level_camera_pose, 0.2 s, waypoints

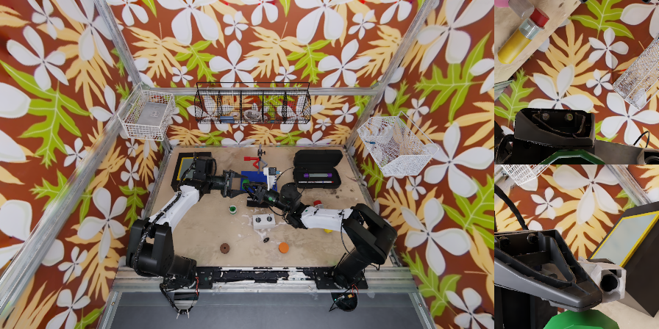R -4 671 434, -86 -1 51, 37 69 62, 43. L -19 671 436, 94 31 14, 13 -70 70, 60. Camera 896, -1 78 63, 100 1 0
R499668358414499551537569562043 L495668359594531514513430570060

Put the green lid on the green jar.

R499668358414499551537569562038 L495667358595530512515425564060
